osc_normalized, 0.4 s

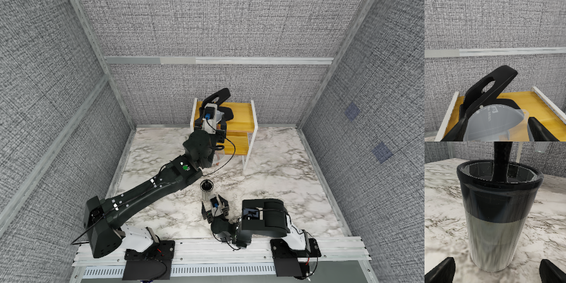R 204 48 40, 92 34 -19, 36 -93 8, 83. L 345 40 455, 97 -20 11, -20 -98 2, 60. Camera -135 58 882, 65 -2 -76, -1 -100 1

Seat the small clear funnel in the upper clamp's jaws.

[0.067, 0.030, -0.038, 0.004, -0.014, -0.006, -0.82, 0.000, -0.005, -0.218, -0.001, -0.002, 0.006, 0.59]
